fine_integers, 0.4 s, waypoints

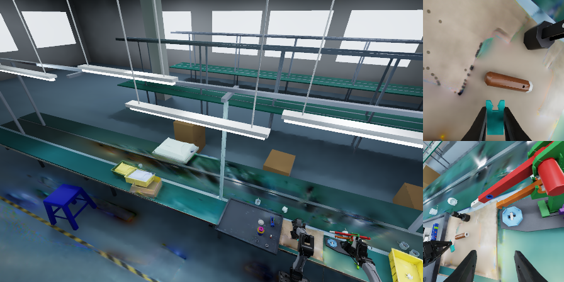R 303 -156 198, 78 23 -58, -12 -86 -50, 49. L 365 165 61, 40 -21 -89, 26 -91 33, 21. Camera -861 589 1754, 80 25 -54, 30 -95 0
30279,-15643,19837,-24318,4635,-11372,4874,36497,16451,6109,27722,4638,5264,2101

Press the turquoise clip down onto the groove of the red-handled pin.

32387,-10517,19087,-20790,6264,-10916,5006,40024,15411,9341,24239,6603,7561,0
